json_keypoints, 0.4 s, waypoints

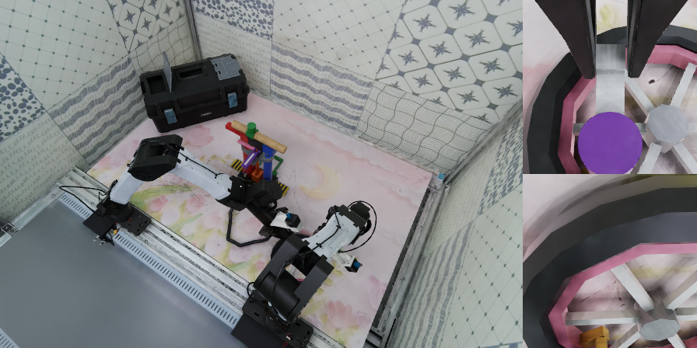R 217 -297 66, -2 29 -96, -100 1 3, 14. L 217 -223 47, -2 -83 -56, -100 1 3, 16. Camera -131 -339 964, 46 30 -84, 54 -84 0
{"right": {"points": [219.5, -332.1, 180.5, 233.7, -297.1, 65.3, 199.6, -296.7, 66.3]}, "left": {"points": [219.8, -123.4, 114.4, 199.1, -222.5, 47.4, 234.7, -222.8, 46.4]}}

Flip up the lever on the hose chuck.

{"right": {"points": [218.5, -312.8, 191.4, 231.7, -267.9, 79.8, 200.2, -267.9, 80.5]}, "left": {"points": [213.0, -117.7, 95.1, 201.1, -211.3, 20.3, 221.1, -211.1, 19.5]}}
